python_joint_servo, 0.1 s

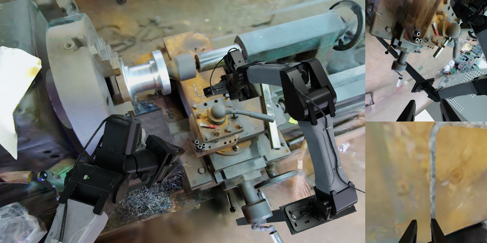R joints 7 147 99 -24 -3 -82, 521 -237 17, 30 9 -95, 95 -4 30, 20. L joints -33 74 62 -42 33 -74, 225 58 330, 12 -71 -69, 45 -58 68, 35. Camera 67 93 893, 39 -12 -91, -30 -95 0
right.servo_j([0.121, 2.560, 1.732, -0.413, -0.046, -1.431])
right.gripper.move(0.020)
left.servo_j([-0.583, 1.285, 1.077, -0.732, 0.573, -1.295])
left.gripper.move(0.035)

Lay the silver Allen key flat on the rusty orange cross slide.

right.servo_j([0.134, 2.547, 1.851, -0.662, -0.011, -1.464])
